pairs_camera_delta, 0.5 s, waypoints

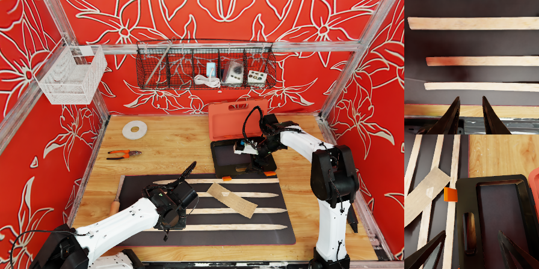R 185 114 953, -53 53 66, -1 -78 63, 84. L -104 309 802, -2 49 87, 100 0 2, 37. Camera 875, -1 -65 -76

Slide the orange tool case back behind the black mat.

R: position x=+12 y=-2 z=+1 rotation rx=-2.2 ry=-5.3 rz=-3.6 grip=-1 | L: position x=+1 y=+0 z=-1 rotation rx=-0.1 ry=+0.5 rz=-0.1 grip=+1
